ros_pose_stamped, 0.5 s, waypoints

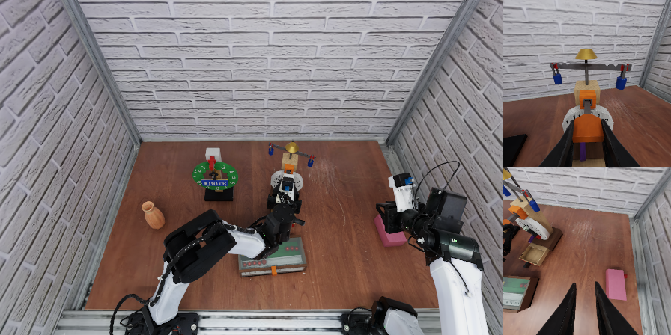R 270 -322 240, 76 16 -63, 20 -98 0, 26. L 389 -62 182, 98 -19 -2, -19 -98 0, 33. Camera -108 50 896, 62 0 -79, 0 -100 0
right_pose: {position: {x: 0.2696, y: -0.3221, z: 0.2404}, orientation: {x: -0.898, y: -0.092, z: -0.429, w: 0.043}}
right_gripper: {position: 0.0258}
left_pose: {position: {x: 0.3886, y: -0.0620, z: 0.1824}, orientation: {x: 0.710, y: -0.066, z: 0.697, w: 0.068}}
left_gripper: {position: 0.0333}

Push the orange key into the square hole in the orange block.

right_pose: {position: {x: 0.2697, y: -0.3220, z: 0.2405}, orientation: {x: -0.898, y: -0.092, z: -0.429, w: 0.043}}
right_gripper: {position: 0.0256}
left_pose: {position: {x: 0.3940, y: -0.0641, z: 0.1846}, orientation: {x: 0.709, y: -0.060, z: 0.700, w: 0.066}}
left_gripper: {position: 0.0220}
